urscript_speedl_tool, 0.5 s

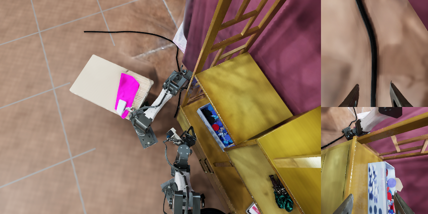R 154 1051 186, 29 34 89, 41 -89 21, 57. L 176 1457 633, 5 94 34, 99 0 -14, 44. Camera 1526, 0 96 29, 100 0 0

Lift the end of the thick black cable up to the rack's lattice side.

speedl(in_tool([0.000, 0.000, 0.000, 0.00, 0.00, 0.00]), a=5) # right
rq_move(100) # right
speedl(in_tool([0.004, 0.003, 0.045, -0.01, -0.02, 0.00]), a=5) # left
rq_move(156) # left
